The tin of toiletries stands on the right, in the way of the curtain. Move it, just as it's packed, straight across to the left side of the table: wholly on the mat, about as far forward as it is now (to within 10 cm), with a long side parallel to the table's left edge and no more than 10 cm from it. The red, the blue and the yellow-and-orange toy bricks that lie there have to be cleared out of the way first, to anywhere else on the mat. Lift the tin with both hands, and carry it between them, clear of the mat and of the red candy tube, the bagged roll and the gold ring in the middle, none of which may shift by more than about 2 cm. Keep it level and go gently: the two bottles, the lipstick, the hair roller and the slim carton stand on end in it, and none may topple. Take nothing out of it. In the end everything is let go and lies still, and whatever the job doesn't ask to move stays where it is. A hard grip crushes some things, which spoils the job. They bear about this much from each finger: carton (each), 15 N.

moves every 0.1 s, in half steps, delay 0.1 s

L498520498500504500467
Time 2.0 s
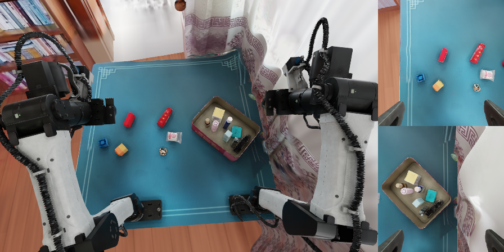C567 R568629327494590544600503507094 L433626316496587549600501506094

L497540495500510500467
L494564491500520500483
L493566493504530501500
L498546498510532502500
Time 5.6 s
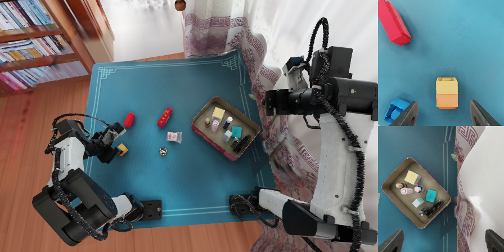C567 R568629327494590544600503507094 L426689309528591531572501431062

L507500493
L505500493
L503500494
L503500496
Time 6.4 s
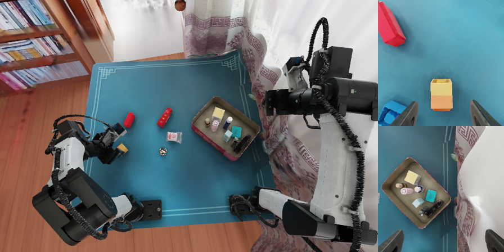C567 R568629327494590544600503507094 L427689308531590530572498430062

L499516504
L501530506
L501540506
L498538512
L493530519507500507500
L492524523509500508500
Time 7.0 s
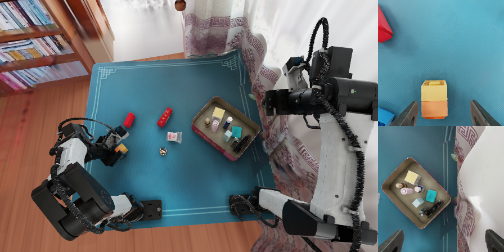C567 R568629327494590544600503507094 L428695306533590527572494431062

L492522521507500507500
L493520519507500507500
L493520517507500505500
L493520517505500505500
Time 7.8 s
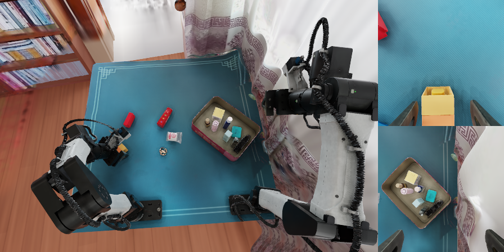C567 R568629327494590544600503507094 L428700307532590528572496431062

L496504511505500505500
L496502511505500505500
L496502509503500505500
L495500507
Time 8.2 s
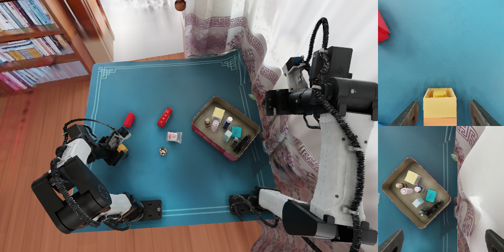C567 R568629327494590544600503507094 L428700308532590529572497430062

L495500505
L496500501
hold
hold
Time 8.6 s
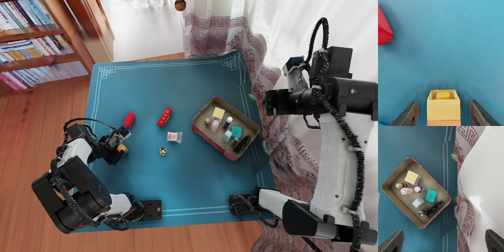C567 R568629327494590544600503507094 L428700309531590530572499430062

hold
L498500498500500502460
L498500498500500502460
L498500498500500502477
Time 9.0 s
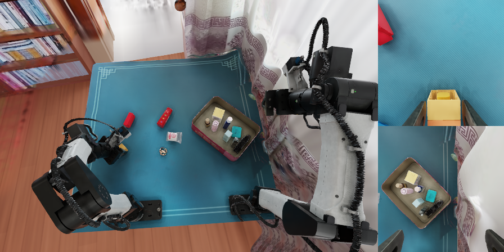C567 R568629327494590544600503507094 L428700309531590530572499430042

L498500498500500500489
L498466498500500500490
L498434498500500500490
L484408521500496500490
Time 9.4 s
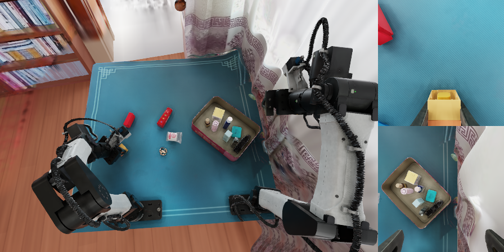C567 R568629327494590544600503507094 L428700309531590530572499430031

L465392551502492502490
L454422565500482500490
L456460563495474495490
L461496558490470490490
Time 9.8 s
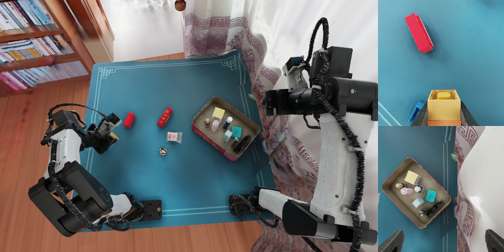C567 R568629327494590544600503507094 L421685318526590535575505434031

L473500540491476492490
L464492552496474497490
L456486565500472500490
L442486585502468500490
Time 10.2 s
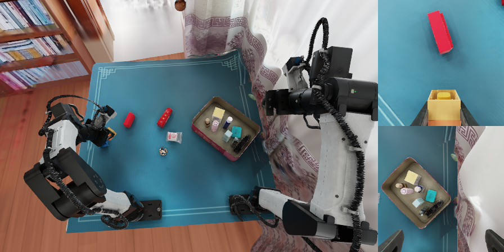C567 R568629327494590544600503507094 L417687324525591533583498444031

L453488567504474501490
L451488568504472503490
L448488574504470503490
L439488589504466503490
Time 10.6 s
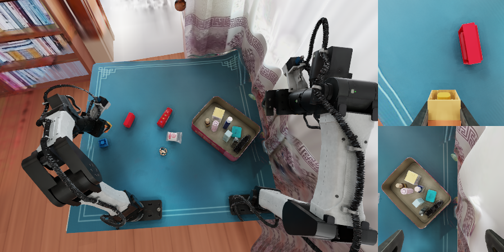C567 R568629327494590544600503507094 L410687333521591535590496456031

L451490570506474503490
L451490568506474503490
L446488574506472503490
L437486590506468503490
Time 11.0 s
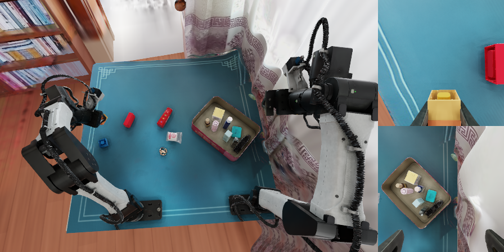C567 R568629327494590544600503507094 L404687342516591537595496469031

L451490570506476503490
L457510559504480503490
L462526552504486503490
L459536558504488503490
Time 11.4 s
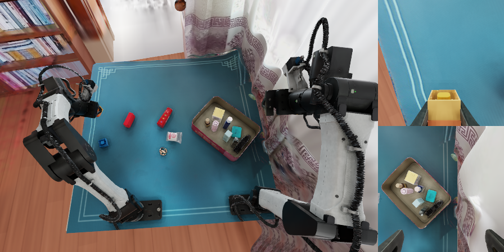C567 R568629327494590544600503507094 L398688351512592539598496480031

L465528551505492505490
L473520540509494506490
L478514533511496508490
L483514529511498508490
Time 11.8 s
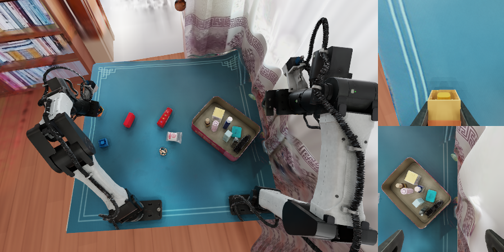C567 R568629327494590544600503507094 L395695354511592538599495484031

L486522522507500505490
L491532515
L494534511
L494534509
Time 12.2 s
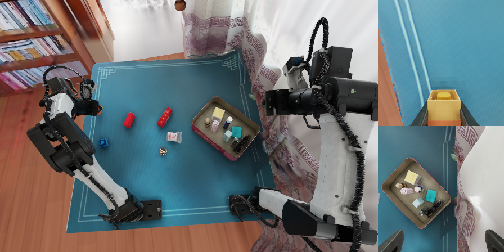C567 R568629327494590544600503507094 L393696356509591540599498484031

L494532511
L494528511
L494522511
L494518511
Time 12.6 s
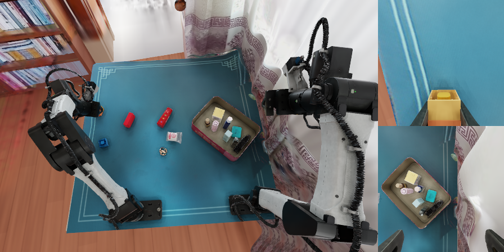C567 R568629327494590544600503507094 L393699356509591540599497484031

L494514511
L494514509
L496514509
L497514508
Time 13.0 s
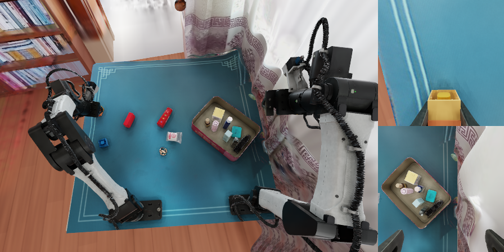C567 R568629327494590544600503507094 L393699357509591541599498484031

L497512508
L497506504
L500506502
L500506500
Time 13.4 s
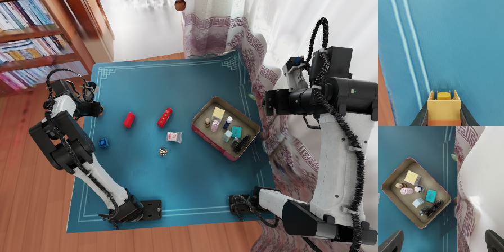C567 R568629327494590544600503507094 L393700358508591542599499484031

L500506500
L500506498
L500506498
L500506498
L500506498
L500504498
L500506498
L500504498
L500504498498500500532
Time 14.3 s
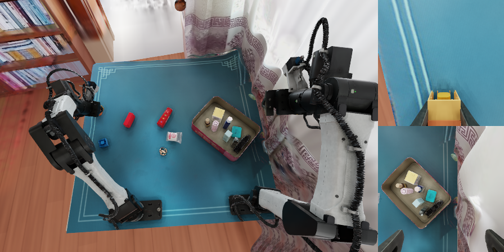C567 R568629327494590544600503507094 L393700358508590542599499484031

L500504498498500500532
L500470498498498500520
L500430502
L502398486
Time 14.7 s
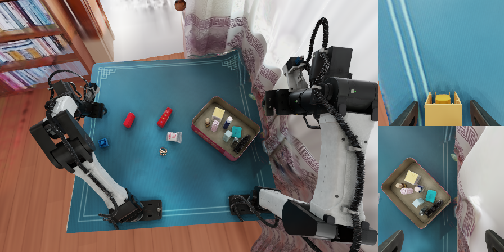C567 R568629327494590544600503507094 L393702358509591541599498484061

L507366475504496503500
L513376450506486503500
L517388430509478506500
L523418415509472504500
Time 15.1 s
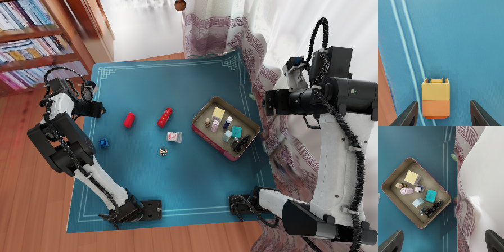C567 R568629327494590544600503507094 L395694353509592538599496486061

L518446414508468503500
L506458422511464506500
L499458427513462508500
L491450458516472511500
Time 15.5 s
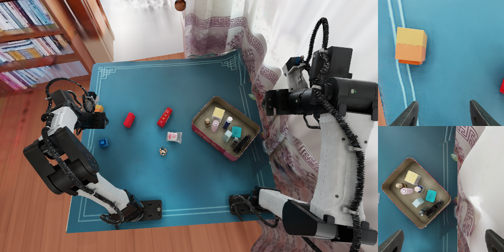C567 R568629327494590544600503507094 L402693336506594535600494499061

L491448460516472511500
L491452460516472511500
L497458447514470511500
L494456452514472511500
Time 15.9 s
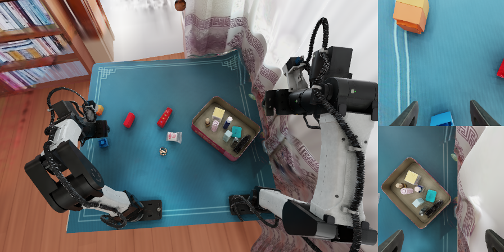C567 R568629327494590544600503507094 L405693327500593535599495511061

L486454475514478511500
L485456483515482509500
L486460485515484509500
L491464480513486508500
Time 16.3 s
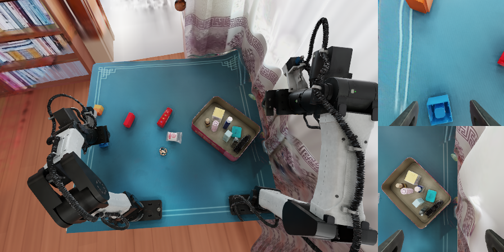C567 R568629327494590544600503507094 L406693321496593536598496519061

L491460482513486508500
L488460488512488510500
L486460489512488510500
L488462488513488508500
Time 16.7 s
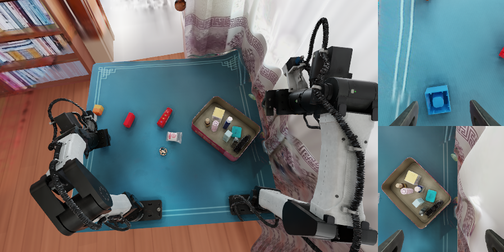C567 R568629327494590544600503507094 L407693317495593536597496523061

L488462488513488508500
L487462492513490508500
L486462499513492508500
L485462503513494508500
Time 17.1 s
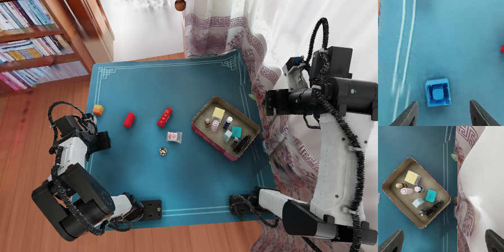C567 R568629327494590544600503507094 L408693315494593536597496526061

L485462503513494508500
L485464503511494508500
L485464503511494508500
L487466504511496508500
L491476504507498505500
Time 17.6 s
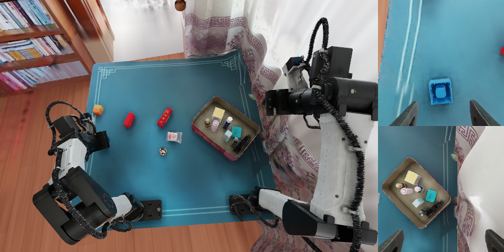C567 R568629327494590544600503507094 L407691315491592538596498528061

L495488503
hold
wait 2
L497518506500496502500
L497534508500494502500
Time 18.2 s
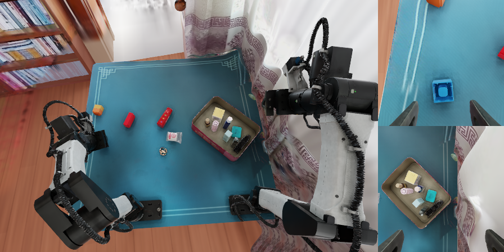C567 R568629327494590544600503507094 L406689315489591540596499528061

L499546508500492500500
L501552504498494498500
L503548505498494498500
L503538507
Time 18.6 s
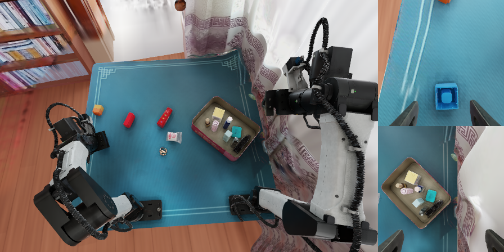C567 R568629327494590544600503507094 L405693315487590541594499533061

L503534509498498500500
L505534507498498500500
L507536505
L510536502496498497500
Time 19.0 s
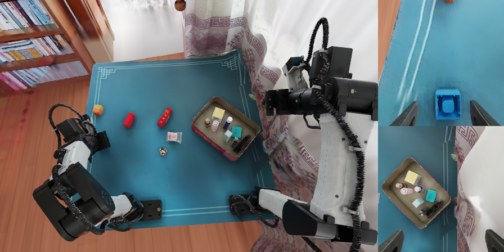C567 R568629327494590544600503507094 L404696316485590541594499535061

L508530501
L508524501
L510522500
L511520498
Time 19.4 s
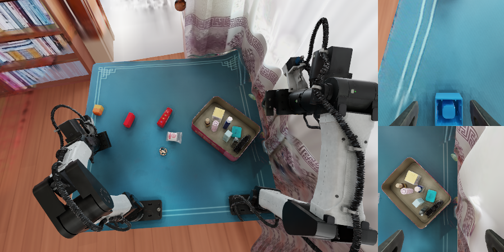C567 R568629327494590544600503507094 L404698317485590541593499536061

L513522498494502497500
L511518496494502497500
L507510497
hold
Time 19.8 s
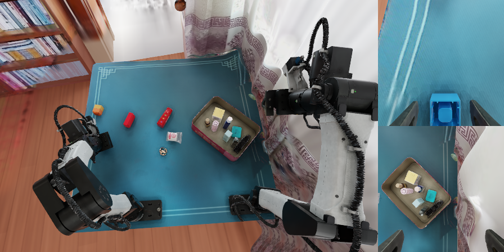C567 R568629327494590544600503507094 L405700317486591540593499536061

hold
hold
L500502500500500500460
L500500500500500500460
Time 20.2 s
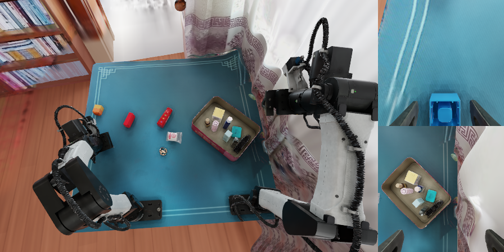C567 R568629327494590544600503507094 L405700317486591540593499536051

L500500500500500500478
L500500500500500500490
L500464500500500500490
L500426500500500500490
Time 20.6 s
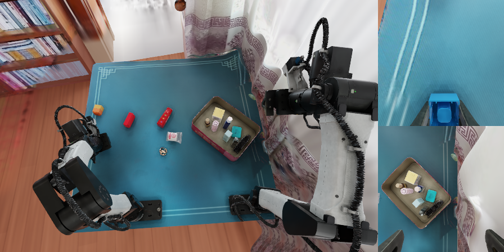C567 R568629327494590544600503507094 L405700317486591540593499536030

L508404534500510500490
L513388573504520501490
L520418593502528500490
L528460584496530497490
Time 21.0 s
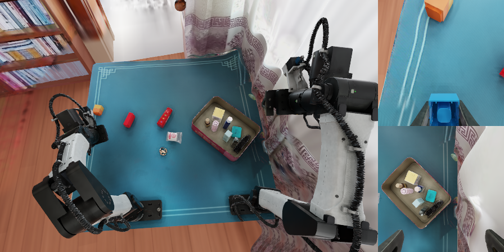C567 R568629327494590544600503507094 L405688325486589543595500531031

L532498571491530494490
L527500552491526494490
L523486563497528495490
L523478575503530496490
